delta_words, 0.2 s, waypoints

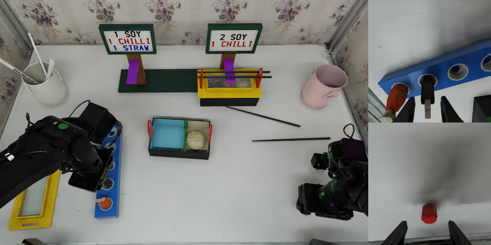R 323 676 129, 0 100 0, 99 0 -14, 51. L -214 640 195, 1 100 1, 27 -1 96, 33. Camera 717, 0 87 49, 100 0 0

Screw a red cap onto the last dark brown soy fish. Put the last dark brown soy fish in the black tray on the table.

R down 13 away 1 cw 1 close 6 L down 16 near 2 tipaway 0 open 1
